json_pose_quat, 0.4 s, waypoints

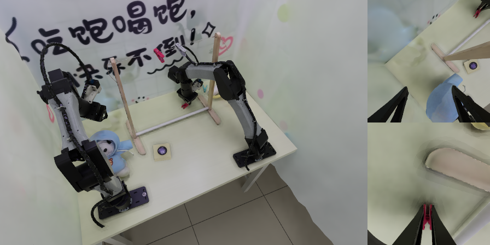R 410 -135 14, 6 -13 -99, -90 -43 0, 16. L 298 307 239, 36 -23 -90, -58 -82 -2, 79. Camera -295 157 878, 55 -20 -81, -35 -94 0
{"right": {"position": [0.410, -0.135, 0.014], "rotation": [0.039, 0.844, -0.531, 0.060], "gripper": 0.016}, "left": {"position": [0.298, 0.307, 0.239], "rotation": [0.056, 0.929, -0.297, 0.212], "gripper": 0.079}}

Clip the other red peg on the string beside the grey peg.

{"right": {"position": [0.405, -0.125, 0.054], "rotation": [0.044, 0.886, -0.445, 0.122], "gripper": 0.010}, "left": {"position": [0.297, 0.308, 0.240], "rotation": [0.056, 0.930, -0.296, 0.212], "gripper": 0.080}}
